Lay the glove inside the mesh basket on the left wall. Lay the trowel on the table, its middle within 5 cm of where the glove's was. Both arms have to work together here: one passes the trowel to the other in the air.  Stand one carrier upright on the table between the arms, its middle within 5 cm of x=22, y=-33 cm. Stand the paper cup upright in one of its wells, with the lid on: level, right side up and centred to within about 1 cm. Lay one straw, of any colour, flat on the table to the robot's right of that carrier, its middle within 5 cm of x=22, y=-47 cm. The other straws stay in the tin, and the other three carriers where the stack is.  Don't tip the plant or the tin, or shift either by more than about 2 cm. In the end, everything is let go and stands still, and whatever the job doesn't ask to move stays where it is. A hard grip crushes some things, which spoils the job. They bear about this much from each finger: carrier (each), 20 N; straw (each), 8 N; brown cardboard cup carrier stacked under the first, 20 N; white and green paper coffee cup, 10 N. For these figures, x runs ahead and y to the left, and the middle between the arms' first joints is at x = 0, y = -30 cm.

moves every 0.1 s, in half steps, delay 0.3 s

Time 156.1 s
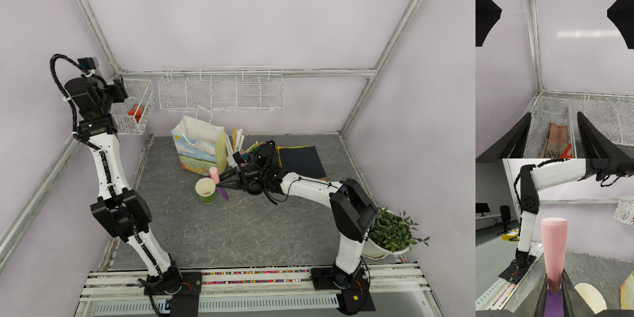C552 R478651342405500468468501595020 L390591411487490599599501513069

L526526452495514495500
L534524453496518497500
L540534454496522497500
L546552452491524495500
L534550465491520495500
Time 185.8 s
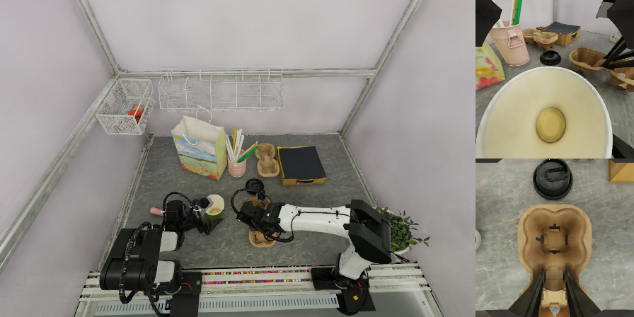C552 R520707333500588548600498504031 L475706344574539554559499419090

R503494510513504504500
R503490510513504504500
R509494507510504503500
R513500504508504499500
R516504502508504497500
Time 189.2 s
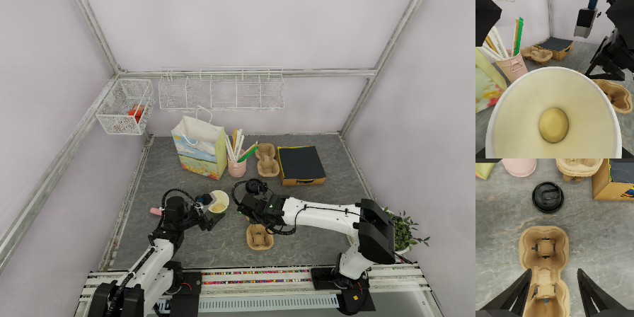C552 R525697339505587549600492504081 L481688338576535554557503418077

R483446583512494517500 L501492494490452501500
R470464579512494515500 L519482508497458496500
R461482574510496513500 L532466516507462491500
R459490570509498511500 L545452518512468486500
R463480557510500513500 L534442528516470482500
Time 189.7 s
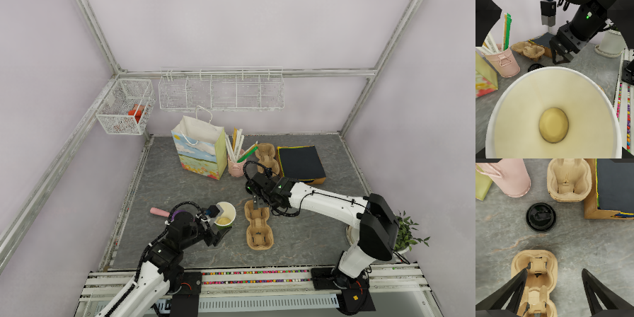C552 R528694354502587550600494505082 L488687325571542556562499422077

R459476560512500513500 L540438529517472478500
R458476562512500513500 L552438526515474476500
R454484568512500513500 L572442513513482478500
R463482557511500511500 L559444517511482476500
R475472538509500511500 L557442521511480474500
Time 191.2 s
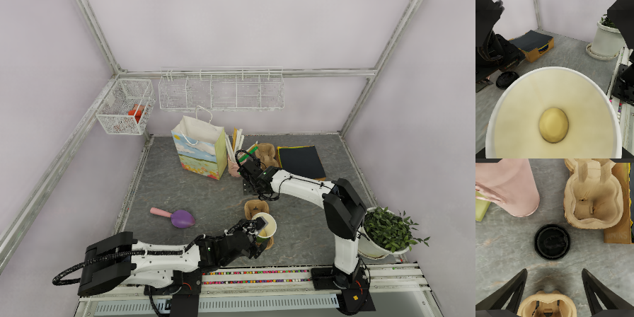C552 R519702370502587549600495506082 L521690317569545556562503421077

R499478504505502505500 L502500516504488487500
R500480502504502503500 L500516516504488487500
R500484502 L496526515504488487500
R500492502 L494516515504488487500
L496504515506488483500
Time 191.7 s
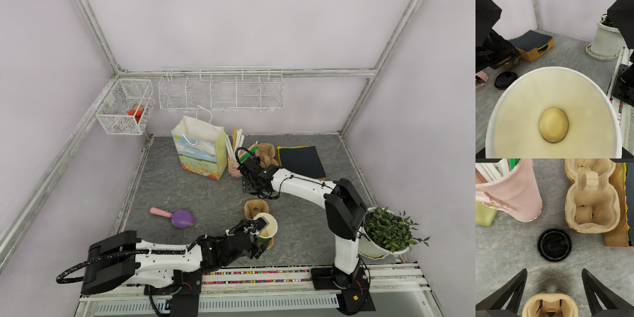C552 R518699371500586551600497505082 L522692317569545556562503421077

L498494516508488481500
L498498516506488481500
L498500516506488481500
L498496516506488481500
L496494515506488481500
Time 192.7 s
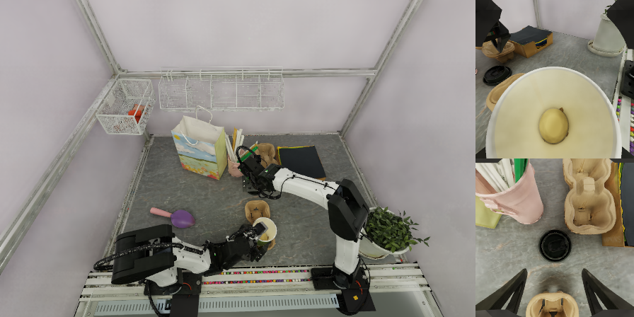C552 R518698371499585552600498504082 L523701318571541557562501422077

L483502510502490498500
L483502510502490498500
L483500510502490498500
L483502510502490498500
L483500510502490498500
L485500508502490498500
L489500508500492500500
L493500505
L497500504
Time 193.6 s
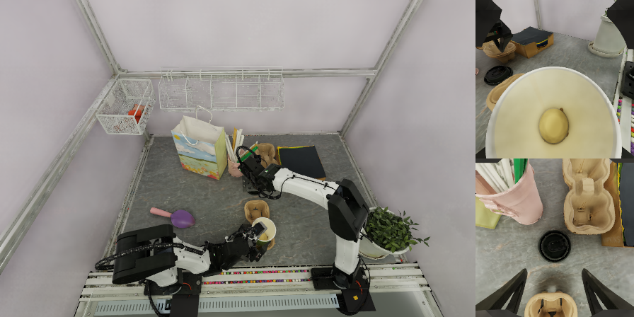C552 R518698371499585552600498504082 L522701318571540559564501423077

hold
hold
hold
R500526514500514500500 L497498496500500500514
R498552531500528500500 L495494493500500500514
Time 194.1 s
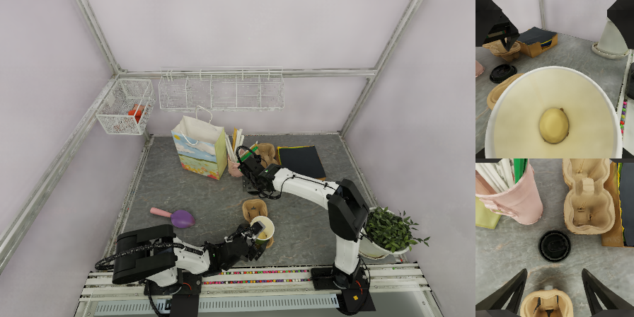C552 R518698371499585552600498504082 L521701319569540561566501425077

R499568536500532500500 L477476479500500498508
R504576534498530498500 L461456463
R512566529498526498500 L450446454
R507538525502520500500 L457466465
R503528522502514502500 L448486471498496512500
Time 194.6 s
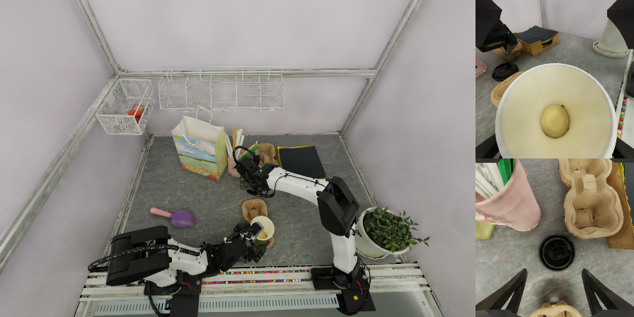C552 R517705376506585552600498493082 L518698316569539561566501424090

R504528516502508500500 L436496472498494518500
R504532516 L434486470498496516500
R506538515 L429478493498492518500
R506540515500502498500 L423478516495488527500
R506534513 L435476525495488527500
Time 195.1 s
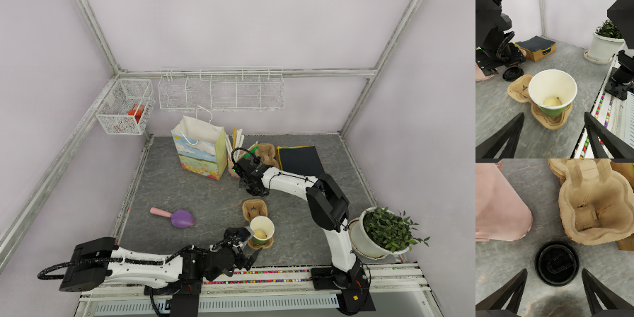C552 R517710380508585552599500485082 L509687308572535560565498424090

R507526505 L437464530495490523500
R510524497495500495500 L441464528493494521500
R511526492495500493500 L452470520492498519500
R513526490493500493500 L462458517492504513460
R513526490493498493500 L466450517491506509460
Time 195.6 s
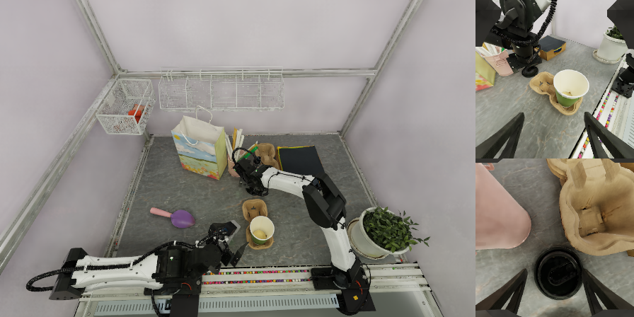C552 R517712383508584554599502483082 L496679313562542566572502431090

R513526490493498493500 L465434523492504503460
R513526490493500493500 L479440511496510501469
R513526490493498493500 L487440512498512500478
R513524490493498493500 L488438518498512498493
R511518491495498495500 L486424530499508496500
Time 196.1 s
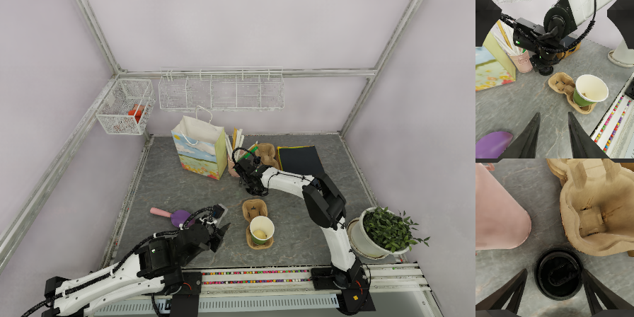C552 R517713383508584554599501483082 L486669321554547570578502438026

R509514491496500497500 L499436520501510496500
R505510491 L506446528503508496500
R501504496 L503452540506502497500
L495446555509494495500
L501440568513494494500
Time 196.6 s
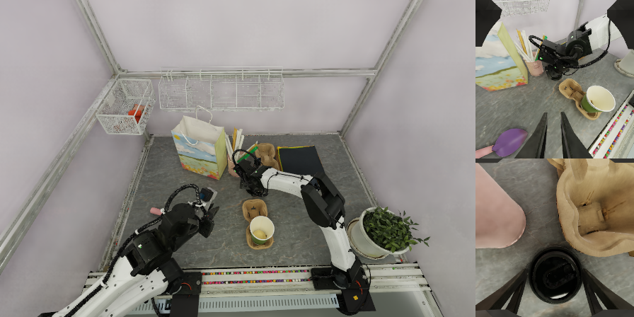C552 R519715382510585552599499484082 L480660327552548571581501441020

L510436575515494492500
R500502498500500500483 L524442588517496492500
R500502498500500500483 L534450592519496493500
R500500500500500500491 L537456596519498493500
L530450577521498491500
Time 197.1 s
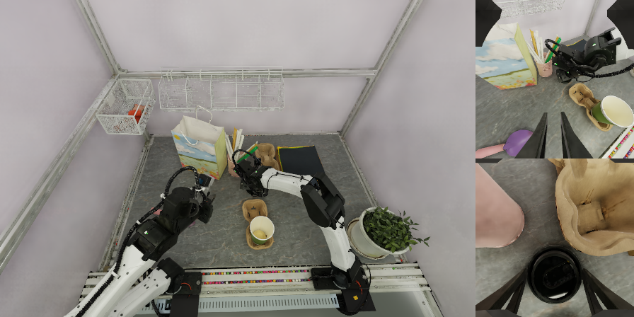C552 R519716382510585551599498484074 L476658340540551576588502452020

R510484485 L531448581521498491500
R520470467 L535448584523498493500
R523464463500500500506 L531454583522498495500
R520434467 L526462575520496495500
R507406479 L521458568520496495500
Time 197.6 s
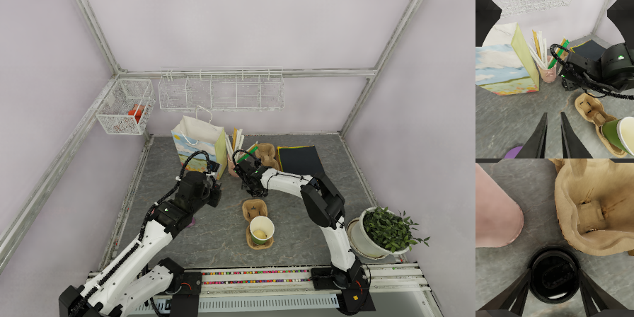C552 R520716381511585552599498483069 L482661354537552577589503454020

R498384486503498504500 L523452568520496495500
R495370474507492507500 L523456570518496496500
R495368460507488509500 L521460570518498496500
R502378441505484507500 L521466570516498496500
R505408447503486504500 L517464556516498496500
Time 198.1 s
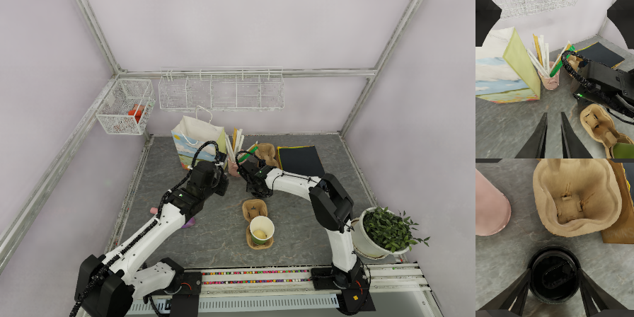C552 R524708376514587548598493484069 L486663365534552578590506457020

R511426442500486500500 L519462556516498496500
R516436435498484498500 L520462558516498496500
R520430423496482499500 L523466566516498498500
R514430438498484502500 L517468556516498498500
R508426438501484506500 L518470558514498498500
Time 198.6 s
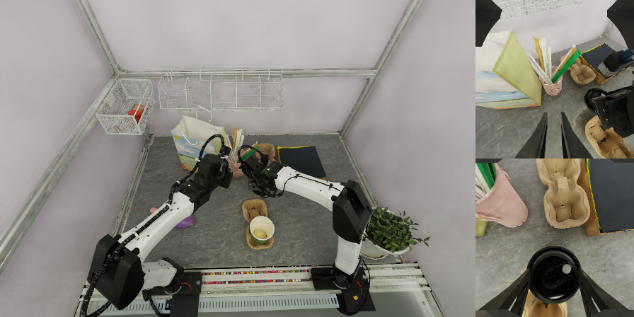C552 R526694366510586550599494491069 L488665373531553579591507460020

R505432433503480508500 L519468566514496498500
R503442433501480506500 L519466566516496496500
R498444426501478508500 L522476576514496498500
R496446424503476510500 L525482585514496498500
R497454412501472508500 L532484603514494500500
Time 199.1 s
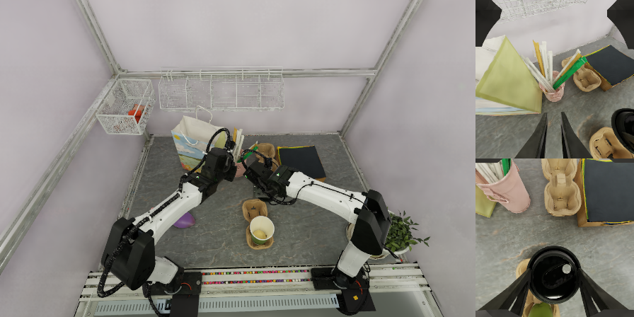C552 R528684354506586550600493501069 L491667382528553580592509462020

R497458428501476508500 L526480587514496498500
R492466426501474510500 L523484584514498498500
R494476420501472508500 L523486584514500496500
R492482406501466506500 L529492595516500496500
R490478425501472508500 L525492579514500496500
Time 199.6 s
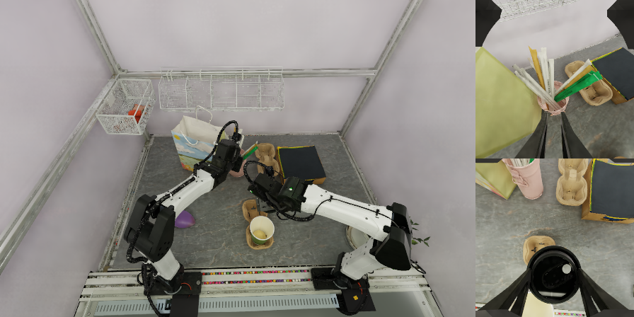C552 R527678341496586552599495515069 L496671394524554581593511465020

R491478429499474510500 L521494570512502496500
R493482430499476508500 L516488562512502496500
R495486432499476506500 L516484558514502496500
R496484438499480508500 L512484543512502496500
R497484450499484508500 L508482529512504496500
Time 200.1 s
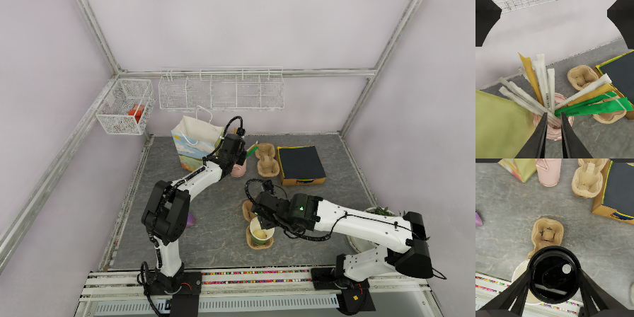C552 R526678325487586550594495533069 L500675406523554581593512466020

R498484456499486508500 L507474525512504496500
R499484464499488508500 L507472525512504496500
R500484470499492508500 L507474523511504494500
R501484474499494508500 L507474523511502494500
R499484474499494508500 L507478519510502497500
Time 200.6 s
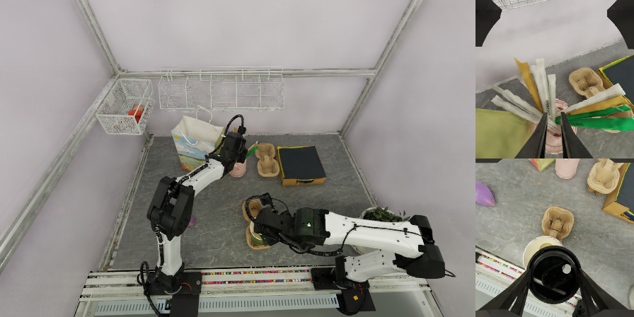C552 R525678315481586548589495545069 L500677409522554581593512466020

R501484476499494508500 L508486513506504497500
R501484476499494508500 L505494505
R502482482499496508500
R500482488499496508500
R501482494499498508500 L502504498
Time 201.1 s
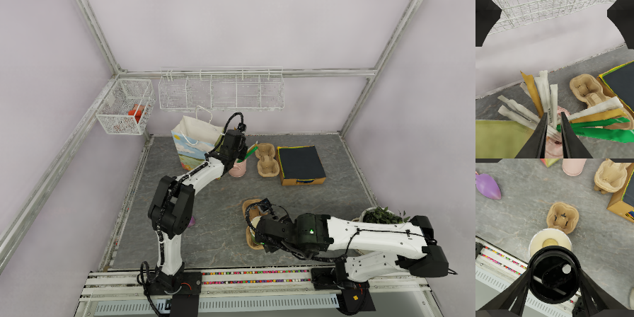C552 R524678311479586547587495549069 L501673412524549584593512466020

R499482494499498508500 L502504498
R499482494499498508500 L500504498
R499482494499498508500 L500504498
R499484494499498508500 L500504498
R499490494 L500504498
R497496496 L500504498
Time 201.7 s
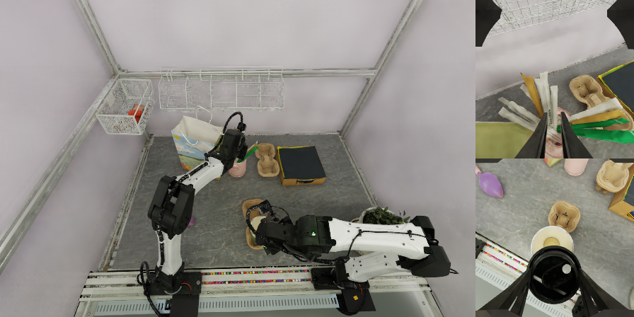C552 R525677310477585547587496550069 L501673412524549584593512466020

L500504498
L500504498
L500504498
L500504498
L500504498
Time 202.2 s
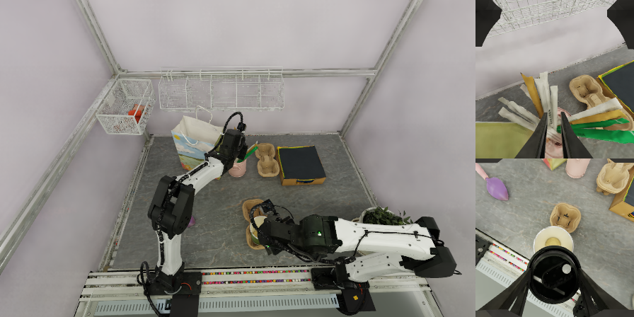C552 R525676310475585546586498550069 L501673412524549584593512466020

L500504498
L500504498
L500504498
hold
L500504498
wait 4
R492504513 L505508507
R485508524 L513510519500500502500
R478512533 L518512526501502504500
R475512540 L522504531
R472510536 L520486530506502501500
R472508530 L518478526506502499500
R475502521501496504500 L513478521506502499500
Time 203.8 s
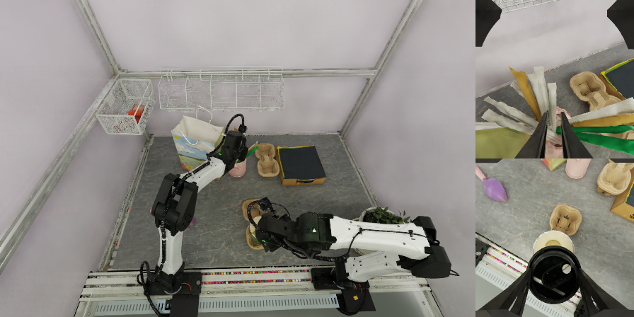C552 R522678314476585546587498550069 L502679414523552582593513465020

R478504515501496504500 L513484519
R483504512501496506500 L511488519
R487504510 L510486517
R493510507 L511484519
R497518504 L509484521
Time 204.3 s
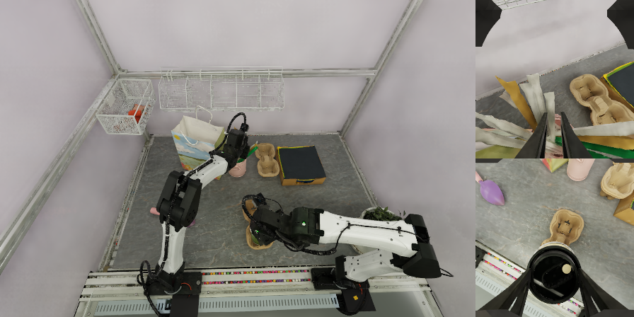C552 R519680318475585546586498551069 L503680417524551583593513465020

R501520504 L509484519
R504516503500502498500 L506484515
R506514501 L504482514
R506510501 L504478512
R506510501 L502478512
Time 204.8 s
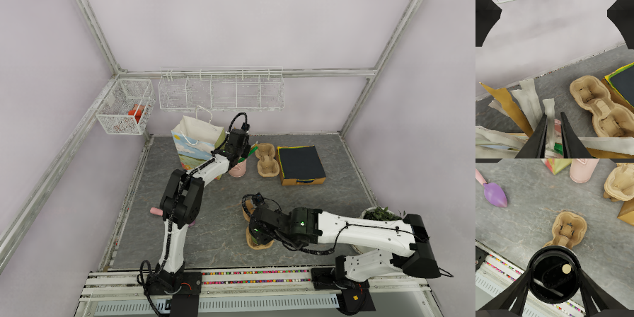C552 R518681318473585546586500551069 L504681419524551583593513465020

R504506503 L501480510
R503504504 L501480510
R504504503 L501484508
R504504501 L499492504
R504506501
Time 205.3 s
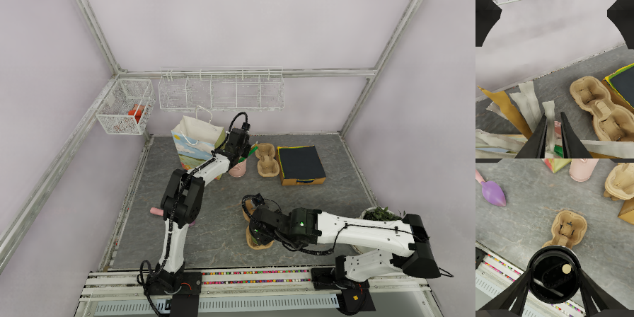C552 R518682318473585546586499551069 L505680420524550583593513465020

R502504502 L496504501
L498504500
hold
hold
hold
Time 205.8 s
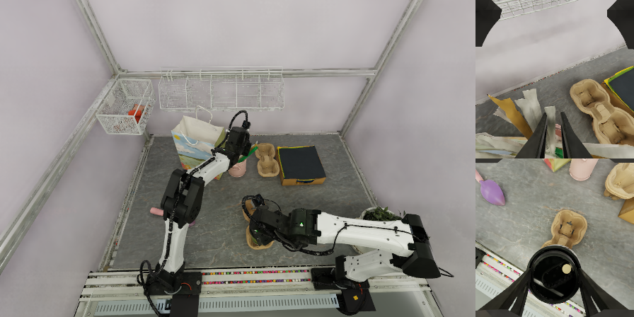C552 R518683318474585546586499551069 L505679421524549583593514465020

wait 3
R502500502500500498518 L500498500500500500488
R502500502500500498518 L500498500500500500488
R500500502500500498511 L500498500500500500494
hold
hold
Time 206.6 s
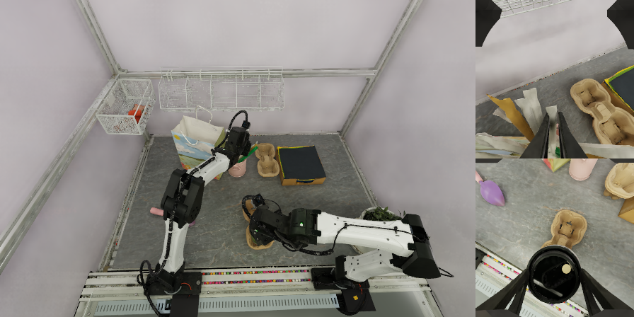C552 R519683318474585546586499551087 L505678421524550583593514465007

hold
L503492504
R500496500 L505484507
R500482500 L510464513502500500500
R498468500 L512454517504500497500
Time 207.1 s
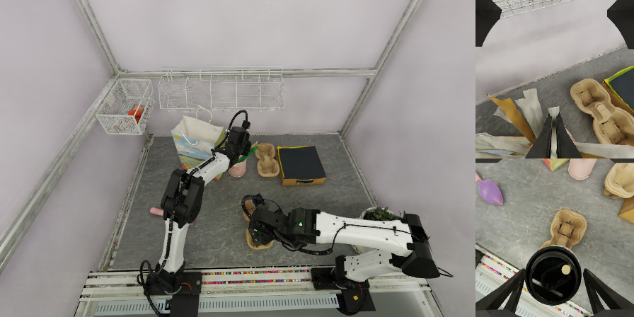C552 R519683318475585545586499550087 L505678421524550583593514465006

R496436501 L512440513509500495500
R498414500 L509432507513500490500
R523404505504500499500 L506420499517500488500
R550406512508500497500 L505396495522500483500
R571432519512500496500 L500376482516500486500
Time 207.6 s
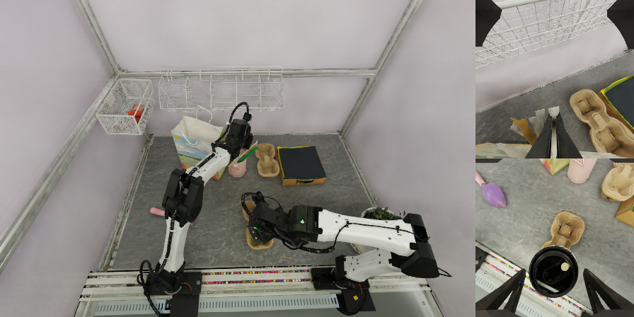C552 R517675319473585546586500550087 L507668425525545586593513466006

R576440522514500500500 L496354468513500488500
R554458515512498502500 L494364467511500491500
R550468516512498502500 L493364459509500493500
R551478518512496500500 L494378456505500493500
R546484516512498498500 L499408462
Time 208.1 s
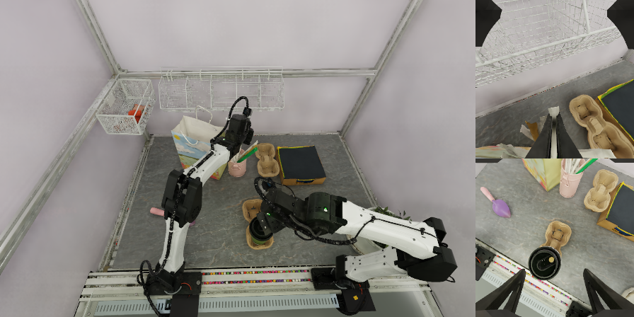C552 R526661323472582551587499549087 L507657424526540588593512466006

R550478516512498502500 L500420470507500493500
R553474517515498504500 L503428477511500491500
R568470523515498506500 L505440479511500491500
R572460527517496508500 L506440481511500491500
R570456527520494512500 L506442481511500492500
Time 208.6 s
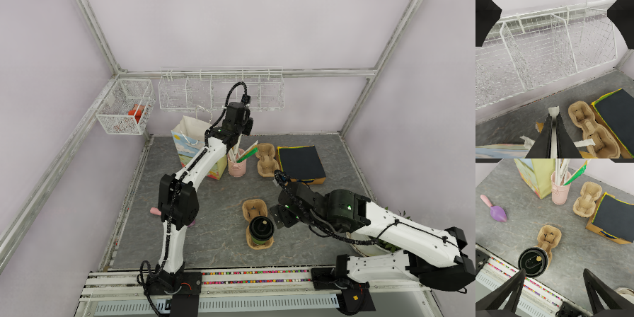C552 R535657326472578556588497548087 L506645422527538588594511467006

R544468516515490510500 L504442481511500492500
R538470515513486510500 L504444481511500492500
R537466519516484512500 L504444481511500492500
R548460526518484514500 L502448484509500493500
R530462516516482514500 L498458488507500495500
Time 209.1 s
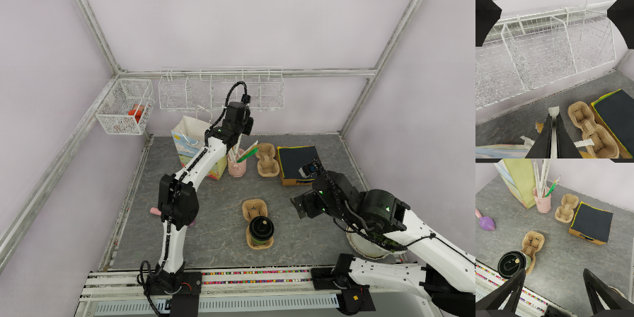C552 R552650332472571565590495544087 L506644422527538589594511467006

R522458515518478514500 L497478496505498495500
R520456517520476516500 L498496502
R536448526524480517500 L499506504
R518446518524478517500 L499512504
R512442517528474514500 L500512502
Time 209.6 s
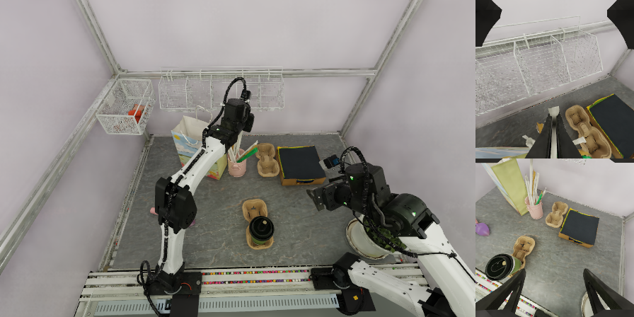C552 R566645338471566570591496541087 L507636420529532590594509467006

R515438520530474514500 L500512502
R534430528532482516500 L500514502
R517432522532480512500 L500514502
R509434523530478510500 L500514502
R507442521527480509500 L500512502
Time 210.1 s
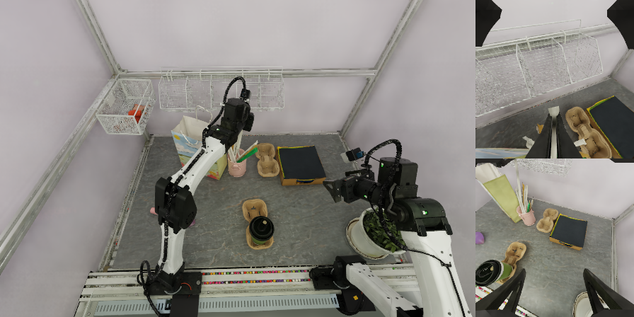C552 R581640343471558576594500535087 L506635420528531591594509467006

R517442520527486507500 L500512502
R512448517525486505500 L500510502
R506452513523486505500 L500508502
R502452512523486503500 L500504502
R497454508523486503500
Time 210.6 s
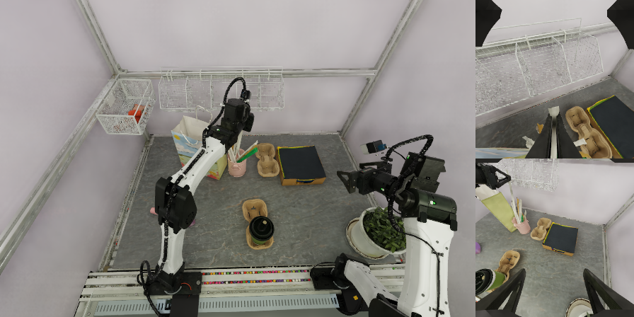C552 R589636348470552580594502534087 L506636420528532590594509467006

R495460509518488502500 L500504502
R495464507516490502500 L502504500
R497466506516492500500 L502504500
R501470506514494500500 L502504500
R499470506514494500500 L500504502
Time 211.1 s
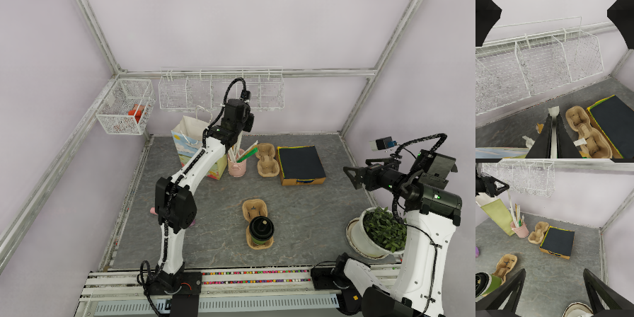C552 R593633350469548582594502534087 L506636420528532590594509467006

R493470505514492500500 L500504502
R486470504514490500500 L500504502
R484470504514490500500 L500504500
R484470504514490500500 L500504500
R484470502514490500500
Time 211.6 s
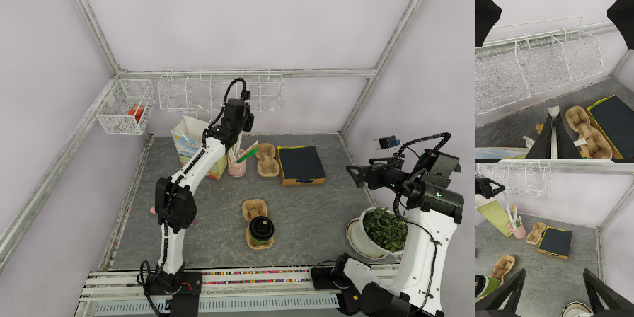C552 R595633350471548583595502532087 L506636420528532590594509467006

R486474502512492500500
R490480499508494501500
R494488499506496499500
R496494499
hold
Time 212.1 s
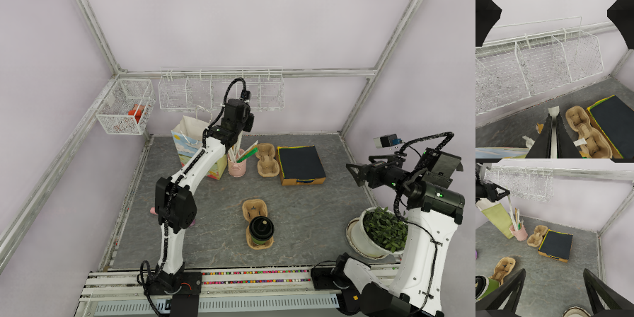C552 R594630351468544584594501535087 L506636420528532590594509467006

hold
R502504498
R502506500
R502506500
R502506500
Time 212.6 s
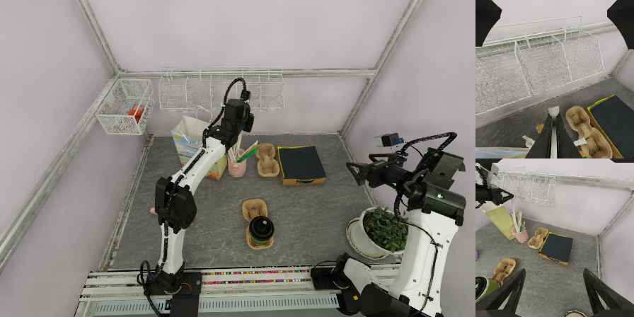C552 R593629351468542585593499536087 L506637420528532590594509467006

R502506500
R502506500
R500506500
R500506500
R502506500
R502506500
R502506500
R500506500
R502506500
R500504500
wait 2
L511500472494502501500
L521502443488502500500
L528500418484502498500
L520480421487502496500
L509464418491498493500
L505466417489494493500
L504484409483492496500
L504490425486492498500
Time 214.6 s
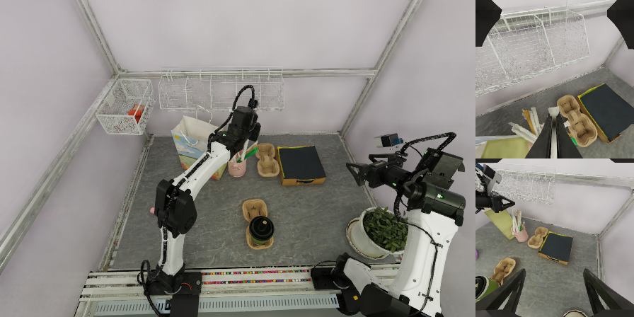C552 R593629351468543585593499535087 L514641409532541585592506462006

L515504427484492500500
L519514433484490502500
L527522430482490504500
L519514443486492504500
L520518449486492504500
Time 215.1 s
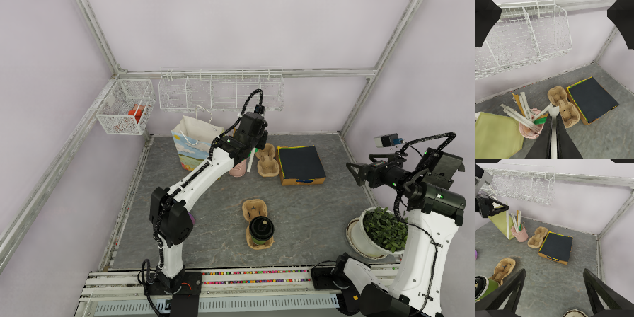C552 R593629351468543585594499535087 L520643396531549582593502463006

L525524456486490504500
L533534457485490506500
L532530466487492506500
L536538467485494508500
L536542465485492510500
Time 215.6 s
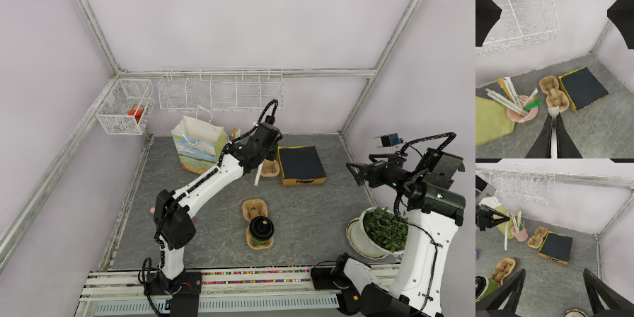C552 R593629351468543585594499535087 L528648385530556577593500464006

L541544462485492510500
L532538468487492508500
L532540464485492510500
L532542464485492510500
L537544461483492510500
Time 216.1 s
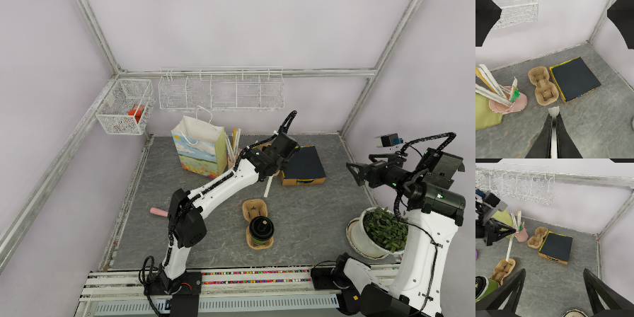C552 R593629351468543585594499535087 L540657377529564571593500462006

L526542464485492512500
L525550462483492512500
L521556461484492514500
L525560458481492513500
L515552464483494512500
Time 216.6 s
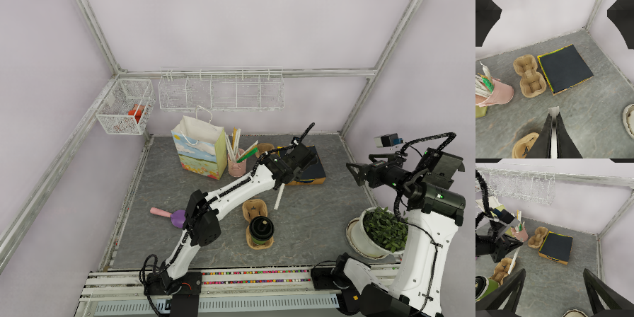C552 R593629351468543585594499535087 L550665369527571565593499462006

L511558460483494512500
L509564459479496513500
L514572456477496513500
L513564460479498511500
L512572456479498511500
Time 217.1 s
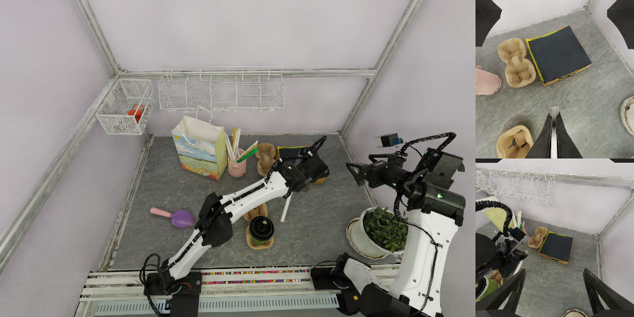C552 R593629351468543585594499535087 L556675363523578559593499464006

L510574456479498511500
L514578456479498509500
L516582470485500506500
L518576482490500501500
L509582493
